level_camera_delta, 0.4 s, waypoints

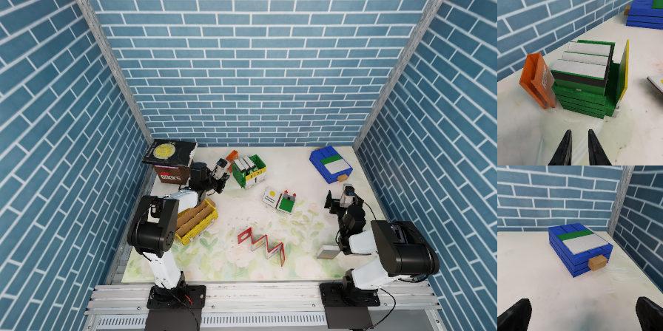R 401 765 490, 20 15 97, 98 -11 -18, 92. L -95 772 588, 56 45 69, 75 8 -66, 16. Camera 895, 1 76 65, 100 -1 0

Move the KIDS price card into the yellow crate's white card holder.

L561505496488535500499
